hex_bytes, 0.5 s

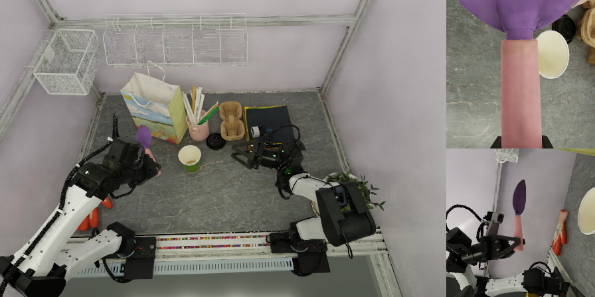R 42 723 436, -98 -3 21, 0 99 16, 70. L -225 728 373, 30 80 52, 81 -50 30, 26. Camera 955, 0 85 53, 100 0 0

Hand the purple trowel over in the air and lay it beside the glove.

7FB8037FC80180080B3D08954F0886C0C6CA924FFF
